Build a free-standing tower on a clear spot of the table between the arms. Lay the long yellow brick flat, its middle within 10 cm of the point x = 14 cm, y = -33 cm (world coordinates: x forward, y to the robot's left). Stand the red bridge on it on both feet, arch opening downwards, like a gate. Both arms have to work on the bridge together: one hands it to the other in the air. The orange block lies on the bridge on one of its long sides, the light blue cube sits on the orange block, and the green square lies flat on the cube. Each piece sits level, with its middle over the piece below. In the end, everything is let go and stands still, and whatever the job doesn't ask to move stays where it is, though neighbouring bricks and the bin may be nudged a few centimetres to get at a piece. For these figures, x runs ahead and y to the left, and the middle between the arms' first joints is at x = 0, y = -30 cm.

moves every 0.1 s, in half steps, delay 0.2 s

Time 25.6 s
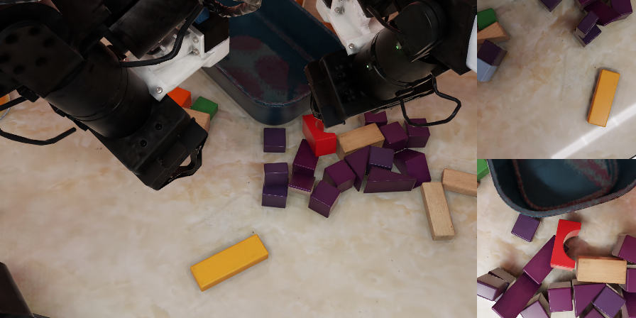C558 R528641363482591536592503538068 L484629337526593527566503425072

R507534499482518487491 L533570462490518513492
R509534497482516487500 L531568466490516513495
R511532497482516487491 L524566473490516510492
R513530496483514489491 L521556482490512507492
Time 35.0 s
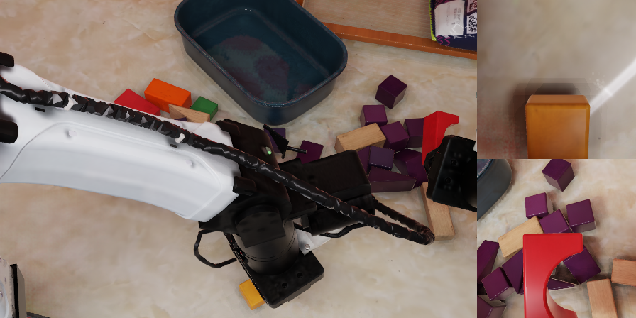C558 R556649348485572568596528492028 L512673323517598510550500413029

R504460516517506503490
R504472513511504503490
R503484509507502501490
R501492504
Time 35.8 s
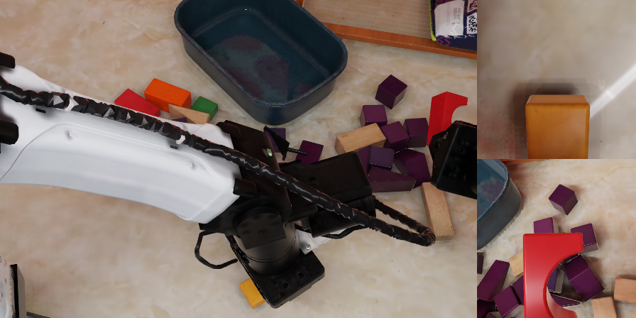C558 R556644350486565574595530492028 L512673323516598511551501414029

L500508500
L500516500
L500514500
L501508501
L504500501
hold
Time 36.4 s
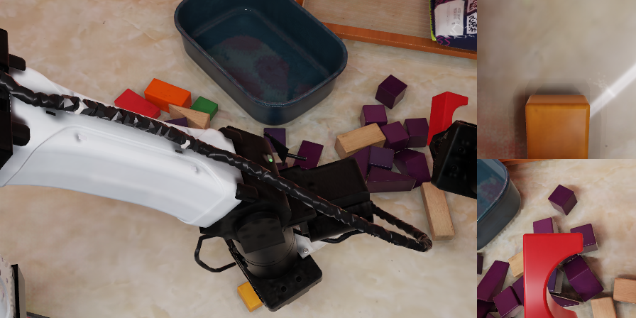C558 R556644350486565574595530492028 L512675323516598511551502414029

L501500501500500500521
L501498501500500500521
L501498501500500500515
hold
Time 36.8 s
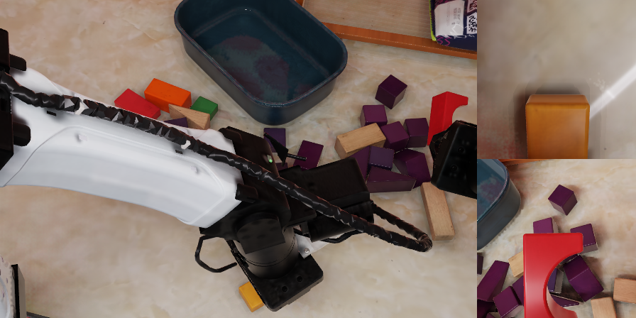C558 R556644350486565574595530492028 L512675323516598511551502414048

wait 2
R477500489503504511490 L500472500499498499500
R458502477507506521490 L497446500497498497500
R446504471510510530490 L501418507492492491500
R445514467510512533490 L501398513485488484500
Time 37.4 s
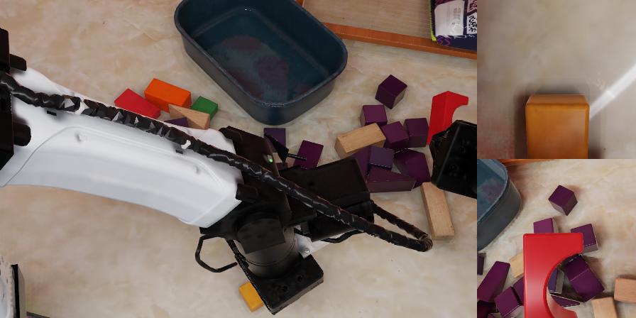C558 R554643349484564575594534492028 L512674323515598511551502414049

R452516471507516533490 L500390517480484480500
R470514481505516526490 L494420508483488486500
R472510483508516526490 L494426506480490489500
R468510481510516527490 L494424508477490489500
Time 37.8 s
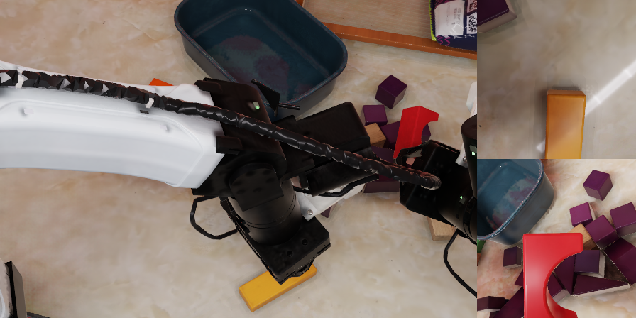C558 R544644344476558578588547491028 L513659328523597508557493418049

R456512473510516530490 L500408520475486483500
R470510481507514524490 L501422513482490484500
R470508481507518527490 L500420508480492483500
R465512479508518528490 L497416508478492483500
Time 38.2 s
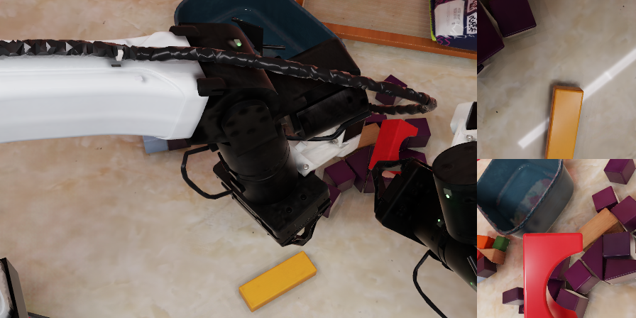C558 R537644340472551581580559491028 L514649332527596501563483424049

R461518474508518528490 L500412514479490481500
R451524470508518534490 L501418516482492484500
R452520471510522538490 L500432503483496489500
R463514477510520533490 L497452497486500491500
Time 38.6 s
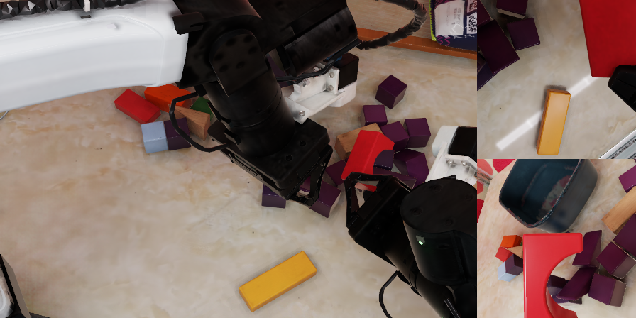C558 R529644336469543585571570490028 L514638336534594496566473430049

R472510483511522531490 L497476491489502494500
R477506486510522530490 L496492490490502499500
R478512483508518526490 L500494492493504499500
R482514481507516521490 L503492494494502497500
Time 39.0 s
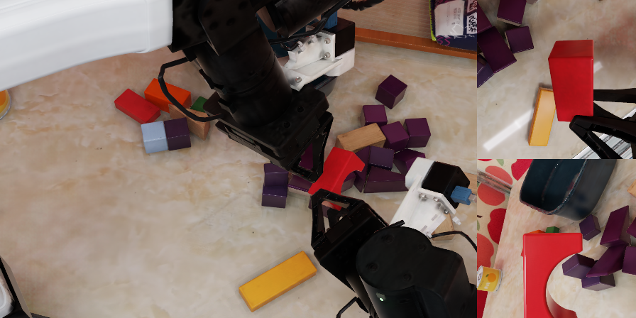C558 R520645333468534588558581490028 L514633336537593493566469432049

R496512487504514516490 L504490496496502496500
R500514489504512513490 L503488497497502494500
R501516490503510509490 L503488497
R497522489503508506490 L501492499
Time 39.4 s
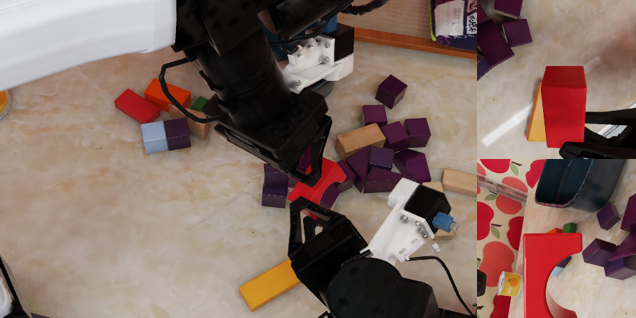C558 R515644331468527591547587490028 L514633336536593491566468432049

R499526487501508504490 L501492499
R497524486501508504490 L500496500
R497522486501508504490
R501520490501506501490
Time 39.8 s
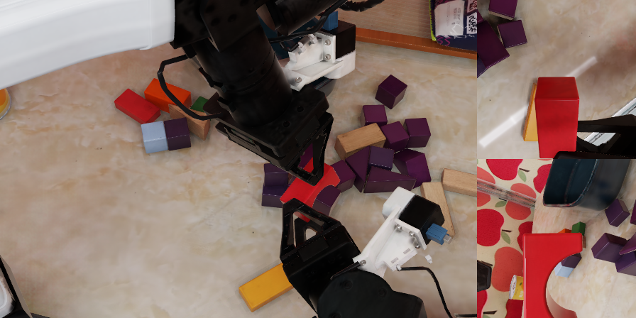C558 R513645329469524592542590491028 L514633336537592490565466432049

R506518494
R510516496
R509520494499504496490
R509522494499502493490
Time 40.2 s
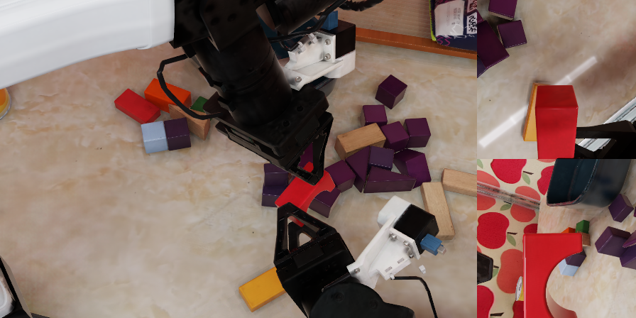C558 R512644329470522593539592491028 L514633336537592490565466432049

R509522494499502493490
R509518494499500493490
R506512497
R501506499
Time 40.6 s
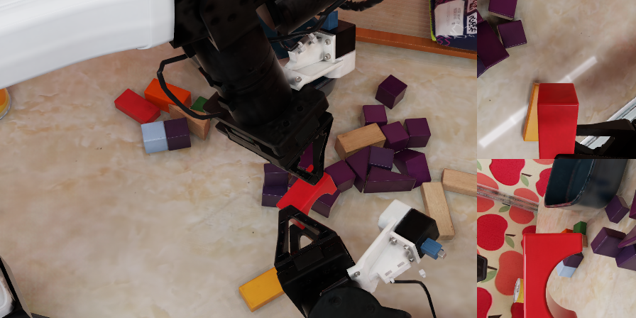C558 R513647328471523593541591491028 L514633336537592490565466432049

hold
hold
hold
hold
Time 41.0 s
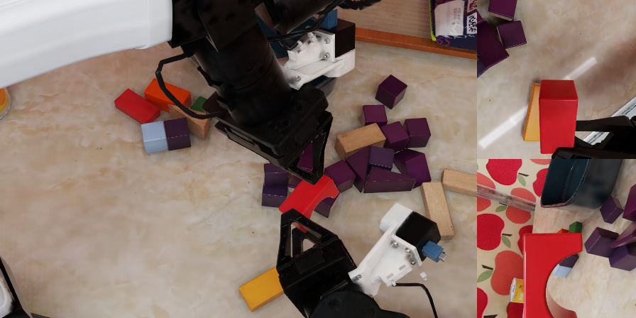C558 R513647328471523593541591490028 L514632336538592490565466432049

L511512503503500500500
L521522507504502501500
L527536504
L525550503
L524558499
L518550499
